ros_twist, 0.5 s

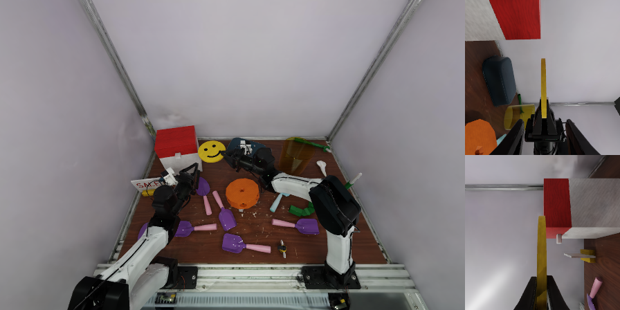R 429 106 236, 44 90 0, 0 1 -100, 7. L 346 216 236, 93 -38 0, -1 -1 100, 47. Camera -49 63 800, 64 1 -77, 0 -100 -1

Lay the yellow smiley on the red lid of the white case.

right_twist: {linear: {x: 0.000, y: 0.000, z: 0.000}, angular: {x: 0.00, y: 0.00, z: 0.00}}
right_gripper: {position: 0.000}
left_twist: {linear: {x: 0.064, y: -0.028, z: -0.001}, angular: {x: 0.00, y: 0.00, z: -0.01}}
left_gripper: {position: 0.047}
